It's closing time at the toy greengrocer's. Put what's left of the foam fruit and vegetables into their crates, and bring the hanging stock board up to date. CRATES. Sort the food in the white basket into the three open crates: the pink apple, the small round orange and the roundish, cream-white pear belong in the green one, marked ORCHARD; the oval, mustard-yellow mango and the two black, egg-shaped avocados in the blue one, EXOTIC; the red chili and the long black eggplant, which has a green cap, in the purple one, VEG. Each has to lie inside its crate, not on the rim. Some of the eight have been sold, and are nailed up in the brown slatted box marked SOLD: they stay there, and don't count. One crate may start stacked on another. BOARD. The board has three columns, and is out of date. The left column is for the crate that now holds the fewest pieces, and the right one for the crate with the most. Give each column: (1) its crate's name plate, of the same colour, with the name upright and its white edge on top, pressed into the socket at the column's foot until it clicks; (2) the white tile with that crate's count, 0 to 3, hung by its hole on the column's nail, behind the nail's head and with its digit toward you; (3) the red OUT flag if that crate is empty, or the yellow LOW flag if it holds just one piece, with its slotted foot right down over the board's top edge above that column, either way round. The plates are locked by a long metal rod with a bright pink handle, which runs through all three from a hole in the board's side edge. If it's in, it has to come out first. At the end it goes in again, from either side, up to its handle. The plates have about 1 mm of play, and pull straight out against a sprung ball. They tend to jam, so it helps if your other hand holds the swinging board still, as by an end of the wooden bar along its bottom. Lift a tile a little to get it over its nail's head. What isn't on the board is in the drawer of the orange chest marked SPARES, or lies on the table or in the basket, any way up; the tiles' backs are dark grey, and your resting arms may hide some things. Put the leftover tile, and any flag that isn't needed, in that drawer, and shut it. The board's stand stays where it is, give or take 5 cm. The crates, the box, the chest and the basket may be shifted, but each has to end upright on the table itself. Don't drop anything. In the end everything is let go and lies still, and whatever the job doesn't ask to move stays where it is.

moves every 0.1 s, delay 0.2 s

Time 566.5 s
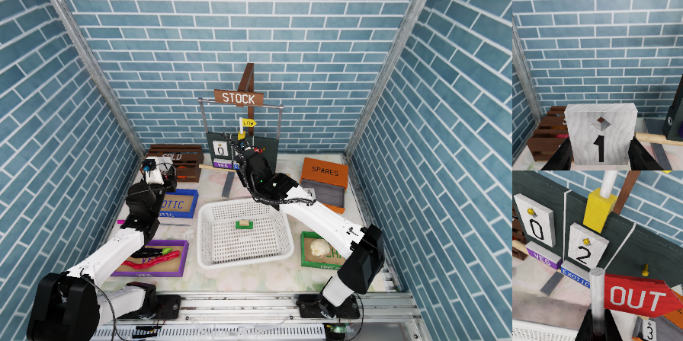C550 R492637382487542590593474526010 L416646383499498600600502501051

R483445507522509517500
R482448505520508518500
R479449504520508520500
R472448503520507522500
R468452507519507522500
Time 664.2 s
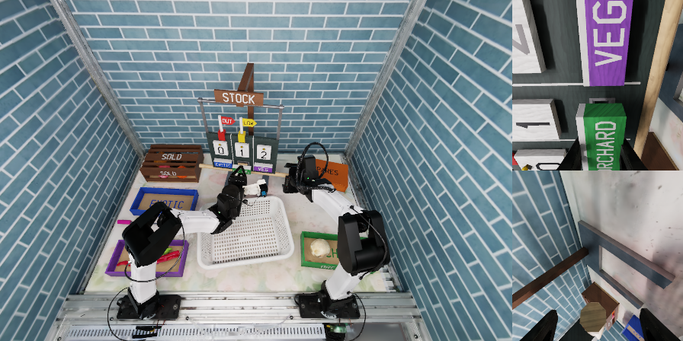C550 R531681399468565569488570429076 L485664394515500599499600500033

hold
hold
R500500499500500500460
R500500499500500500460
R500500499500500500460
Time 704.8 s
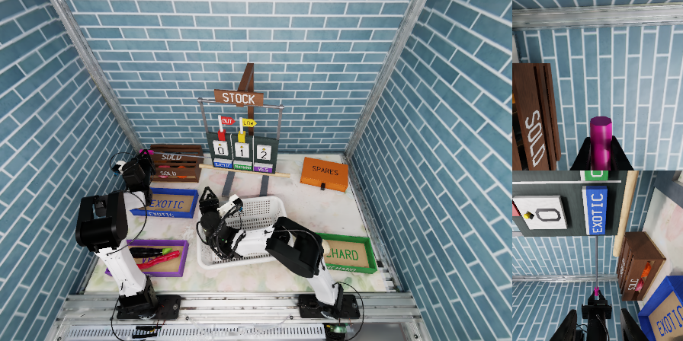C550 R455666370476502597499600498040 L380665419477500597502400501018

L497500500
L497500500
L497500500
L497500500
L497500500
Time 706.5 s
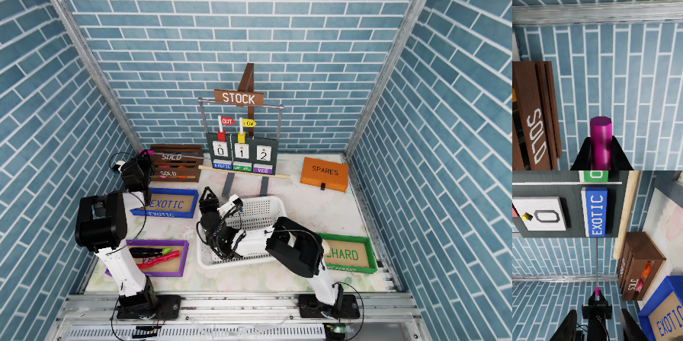C550 R455666370476502597499600498040 L380666419479501598501400501017

L492498500501496502490
L490497500501495502490
L489497500501494502490
L489497500501494502490
L489497500501495502490
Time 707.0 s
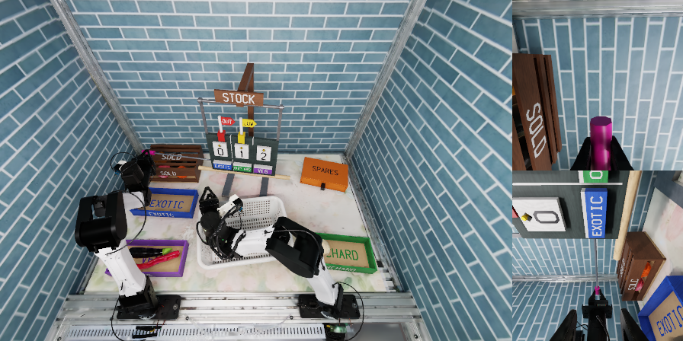C550 R455666370476502597499600498040 L381666419482501598500400501017

L490497500501495502490
L490498499501495502490
L491499499500495501490
L492500499500496501490
L494502499
L497503499
L499506499
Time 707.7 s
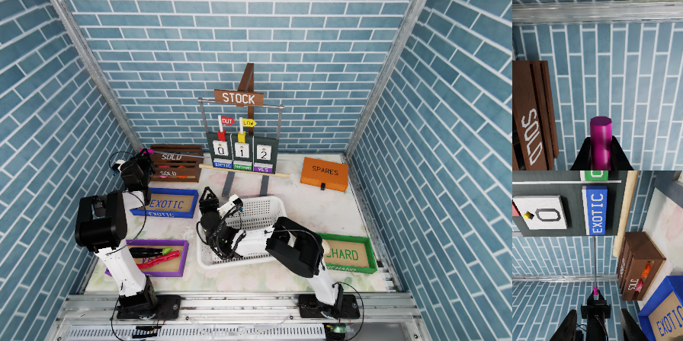C550 R455666370476502597499600498040 L380664420479499598501400499017

L500507500
L500507500
L501507500
L501507500
L501507500
L500507500
L500506500
L500506500
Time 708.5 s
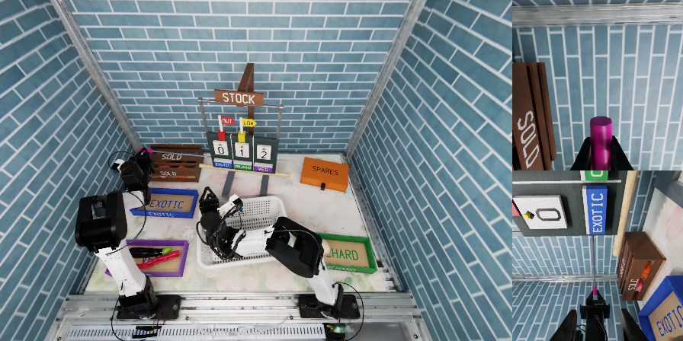C550 R455666370476502597499600498040 L379664420478498598502400498017

L501505500
L501504500
L500503499
L500502499
hold
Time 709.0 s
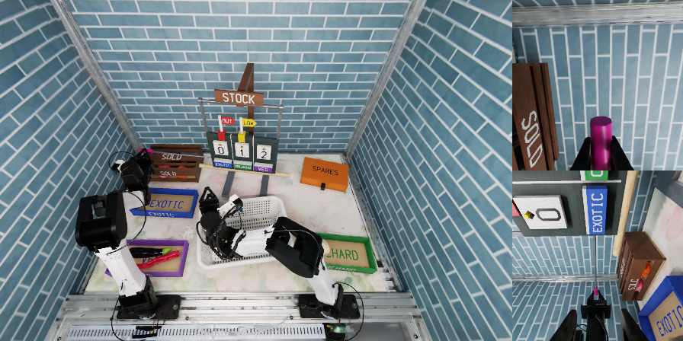C550 R455666370476502597499600498040 L379665420478499598502400500018

hold
L502501498
L504501496
L504501496
L502500497
L502496498
L502495498
L503495498
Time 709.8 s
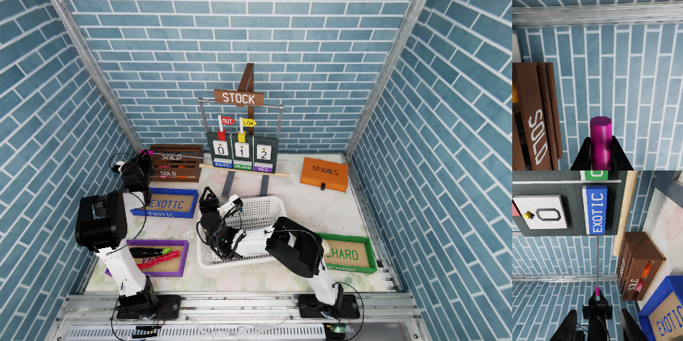C550 R455666370476502597499600498040 L379666419478501598502400501018

L503495498
L502495498
L502494499
L501493499
L501493499
L501493499
L501493499
L501493499
L501495500
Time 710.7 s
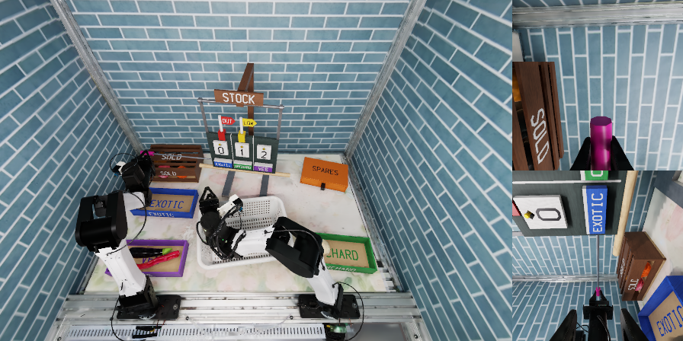C550 R455666370476502597499600498040 L380667419478501597502400502018

L500498500
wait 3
L501500500
L503500500
L506500500
L508501499
L508500499
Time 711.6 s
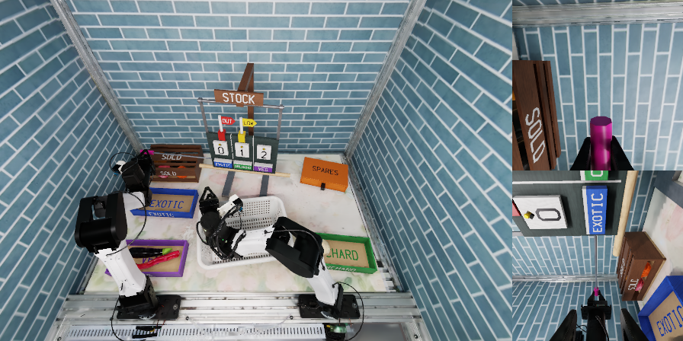C550 R455666370476502597499600498040 L381665419478500598502400501018

L507499498
L505498499
L502498499
L500498499
L499498499
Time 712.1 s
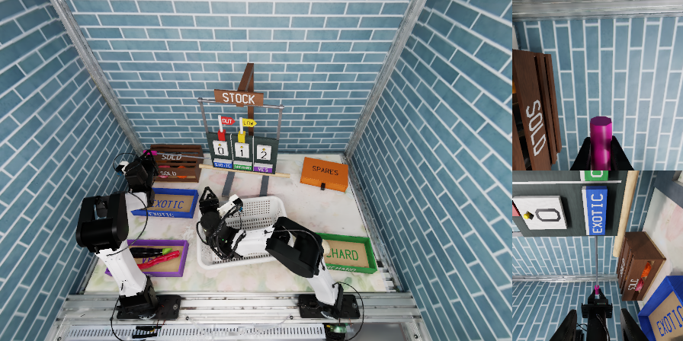C550 R455666370476502597499600498040 L384666419479501598501400501018

L499498499
L500498499
L500498499
hold
hold
hold
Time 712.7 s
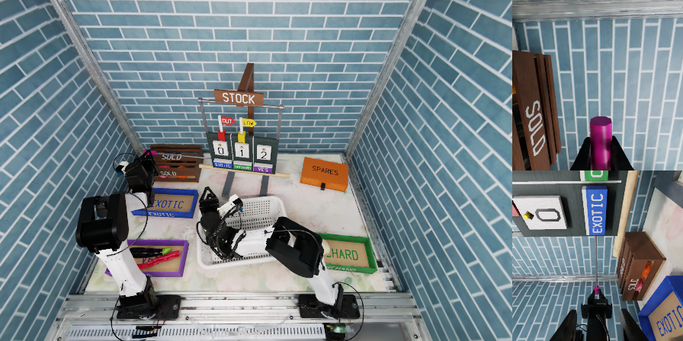C550 R455666370476502597499600498040 L383666418478500598502400501018

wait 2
R511499501499499498500 L508501501500501500490
R523499502498497497500 L515502503500502500490
R535497503498497496500 L523502501
R544487506 L527502499
R545481507500498501500 L527502496
